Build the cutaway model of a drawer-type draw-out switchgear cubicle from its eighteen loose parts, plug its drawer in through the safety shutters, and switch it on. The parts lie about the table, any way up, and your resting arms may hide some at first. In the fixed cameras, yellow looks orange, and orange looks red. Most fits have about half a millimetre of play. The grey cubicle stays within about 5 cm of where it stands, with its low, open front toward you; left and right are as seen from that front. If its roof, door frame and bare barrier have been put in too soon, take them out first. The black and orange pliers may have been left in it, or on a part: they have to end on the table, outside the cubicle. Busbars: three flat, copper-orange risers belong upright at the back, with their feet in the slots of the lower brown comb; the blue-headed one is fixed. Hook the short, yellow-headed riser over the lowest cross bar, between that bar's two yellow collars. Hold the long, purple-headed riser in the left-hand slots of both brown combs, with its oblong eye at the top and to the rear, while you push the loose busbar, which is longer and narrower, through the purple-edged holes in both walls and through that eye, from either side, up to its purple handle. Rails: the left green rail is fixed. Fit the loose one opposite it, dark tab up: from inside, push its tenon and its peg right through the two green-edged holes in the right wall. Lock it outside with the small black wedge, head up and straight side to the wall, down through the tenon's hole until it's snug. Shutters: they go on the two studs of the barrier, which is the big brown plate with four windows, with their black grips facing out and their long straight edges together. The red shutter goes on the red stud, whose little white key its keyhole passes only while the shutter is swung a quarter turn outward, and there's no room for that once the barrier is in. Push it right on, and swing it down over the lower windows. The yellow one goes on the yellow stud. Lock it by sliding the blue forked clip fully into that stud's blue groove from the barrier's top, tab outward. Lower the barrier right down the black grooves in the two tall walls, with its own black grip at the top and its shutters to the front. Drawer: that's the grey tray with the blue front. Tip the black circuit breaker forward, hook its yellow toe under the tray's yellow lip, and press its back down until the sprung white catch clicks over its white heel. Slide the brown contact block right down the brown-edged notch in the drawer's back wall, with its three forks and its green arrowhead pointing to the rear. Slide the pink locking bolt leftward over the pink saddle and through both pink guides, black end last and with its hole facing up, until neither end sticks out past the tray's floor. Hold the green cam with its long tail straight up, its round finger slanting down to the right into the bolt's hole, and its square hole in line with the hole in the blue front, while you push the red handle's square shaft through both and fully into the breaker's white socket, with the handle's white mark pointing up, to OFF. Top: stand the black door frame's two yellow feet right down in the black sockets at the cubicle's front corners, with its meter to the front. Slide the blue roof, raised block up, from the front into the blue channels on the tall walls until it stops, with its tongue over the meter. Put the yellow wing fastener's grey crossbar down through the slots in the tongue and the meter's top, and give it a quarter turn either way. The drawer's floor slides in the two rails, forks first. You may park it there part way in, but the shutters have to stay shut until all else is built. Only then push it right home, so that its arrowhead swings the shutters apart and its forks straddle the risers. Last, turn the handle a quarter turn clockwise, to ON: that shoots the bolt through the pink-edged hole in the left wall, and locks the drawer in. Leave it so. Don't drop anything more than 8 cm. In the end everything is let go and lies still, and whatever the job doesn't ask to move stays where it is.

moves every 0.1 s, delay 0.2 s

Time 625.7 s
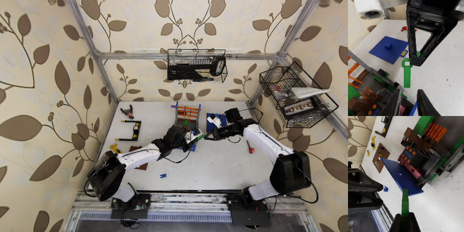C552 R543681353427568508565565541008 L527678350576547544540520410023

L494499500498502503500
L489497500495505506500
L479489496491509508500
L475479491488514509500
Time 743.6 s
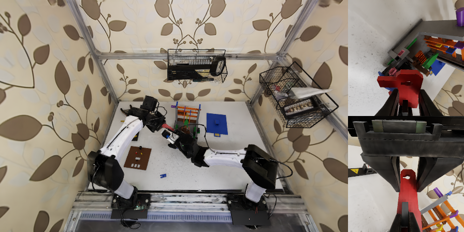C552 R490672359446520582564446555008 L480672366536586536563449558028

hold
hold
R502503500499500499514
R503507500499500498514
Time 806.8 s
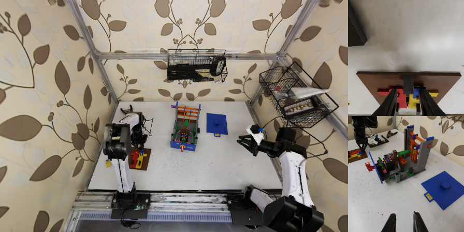C552 R581664341433546558565499576021 L440717354494595471599503489033

L499508503
L499507504
L499505504
L499503504
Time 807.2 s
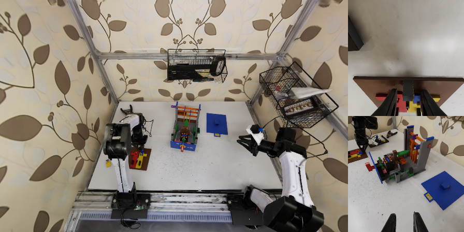C552 R581664341433546558565499576021 L440719354494596471599503489033

L499502503502500500467
L499502503502500500467
L499501503502500500487
L500501503502500500489
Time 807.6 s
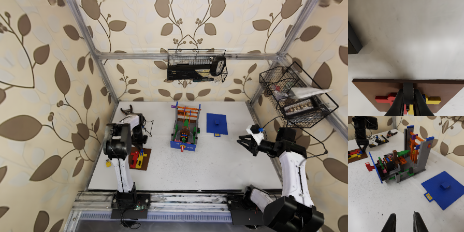C552 R581664341433546558565499576021 L440719354494596471599503489012

L500501503502500500489
L500501503502500500489
L500501503
L500501503
L500501503
L500501503
L500501503
L500501503
L500501503
L500501503
R505502499500502498500 L500496503
R510505498500503497500 L500490503
R522510493499507494500 L500478504
R531515488499509490500 L501467504
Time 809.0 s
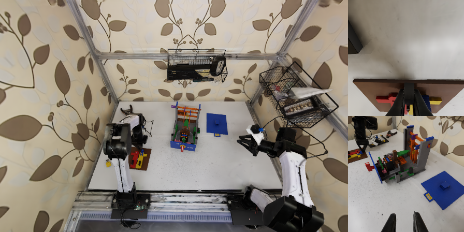C552 R583664341434546560567499575021 L440719354494596471599503489012

R535519481497510488500 L505459512507502501490
R533521475496509487500 L509454517511504503490
R530521471495507487500 L512454518514505504490
R525520465495506487500 L515455520515506505490
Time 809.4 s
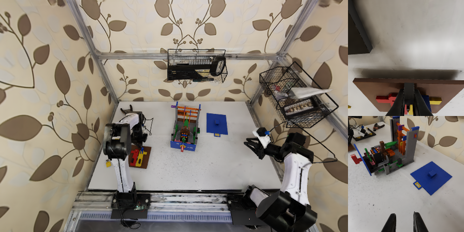C552 R594667337447552568576493565021 L440714358493597477599504488012

R521519461494505488500 L516456521516505505490
R517518458493504489500 L514457522517505505490
R503525472491498490500 L515453524519504504490
R491531487490493491500 L517449527522504504490
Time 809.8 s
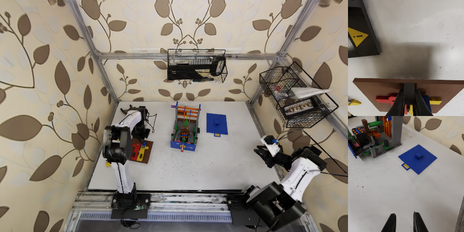C552 R605671330462559572582485556021 L444706363489599489598509483012

R485531497490491492500 L517451527521504503490
R486525511494494493500 L518450526522503502490
R486520524498498494500 L518449524522503502490
R484517532500499496500 L518447523523503502490
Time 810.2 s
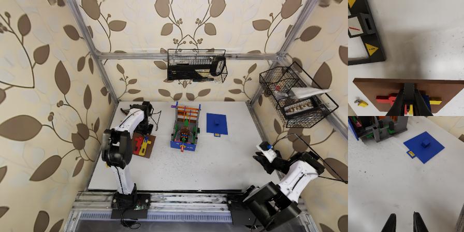C552 R602680326463567564575481563021 L450696369485599506596516479012

R483509535503503498500 L520443523524503501490
R482501537505505501500 L520439523525502500490
R479497536507505503500 L520438522525502499490
R476491533509505506500 L521436520526502498490
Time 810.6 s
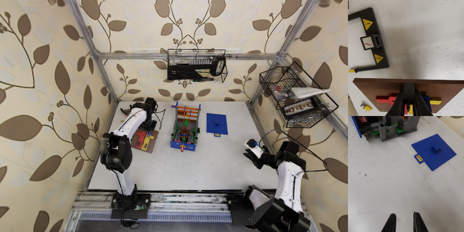C552 R592684334460568562569479569021 L456686373484596522595521477012

R474488530509505508500 L522434518526502498490
R473485527510505509500 L522433517526501497490
R470480523510504511500 L523430516527501496490
R468478519510503513500 L522430515528501495490
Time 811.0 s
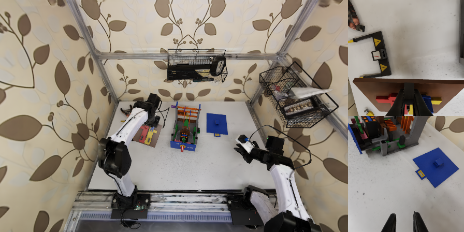C552 R581683341454561565569479569021 L462675376485591538594525477012

R467476517510502514500 L522429513528501495490
R466474512510501515500 L526431517528500493490
R465472509509500516500 L531432521529500492490
R468472507509500516500 L531437522528500491490
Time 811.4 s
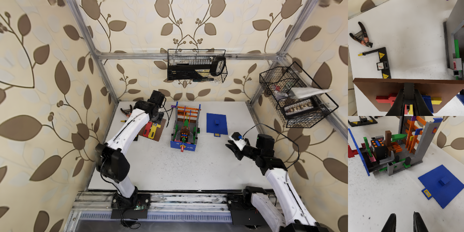C552 R569679344444550566569483570021 L469663377488584553594527478012

R471471507508500516500 L535443523528499490490
R473472508507500517500 L538445525528499489490
R472471508507499517500 L542445527529499488490
R478476523506500515500 L544447527529499486490
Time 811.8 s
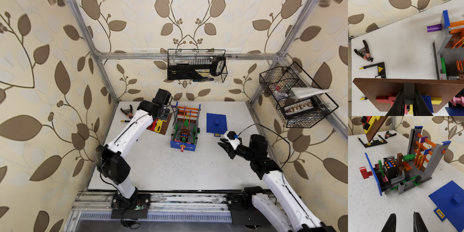C552 R558673343434538565567490573021 L479656381493574566594527480012

R484481537506502512500 L546450527528499485490
R488486548506503510500 L546452525527498485490
R489484549509503509500 L547453521526498484490
R489476550513502509500 L547452517525498483490
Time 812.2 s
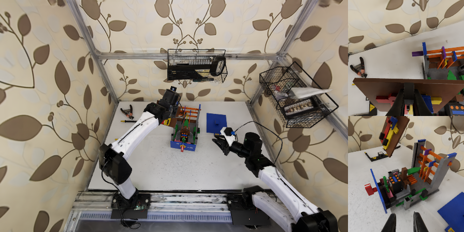C552 R552675350430534563567500574021 L492650386500561579596522483012

R489472550516502509500 L546450515525498481490
R489480548515501509500 L544450513524498480490
R490488546514500509500 L542449511524498480490
R490492543514500508500 L540449509523499480490
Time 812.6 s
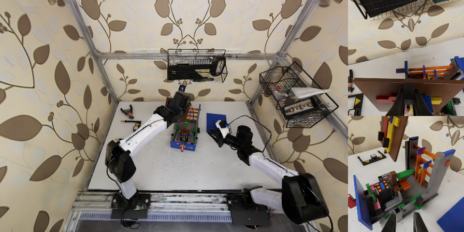C552 R549678364430529565568502573021 L505646388506549587597516484012

R492493539514500508500 L529454513519498483490
R494491533514500508500 L518459517516498485490
R495490528513500507500 L510462519513498488490
R496488523512500506500 L508460516512498488490
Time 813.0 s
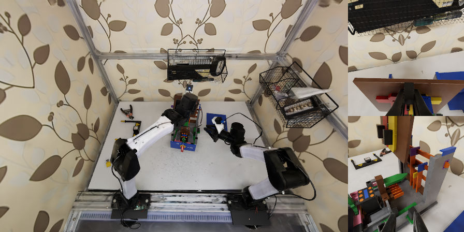C552 R546685375427524564567504574021 L515645390511540591598509484012

R498483516511501505500 L505458516512498489490
R500481511510501504500 L505459516512499489490
R501482508508502503500 L505461512511499490490
R501485507506502503500 L505466509510500490490
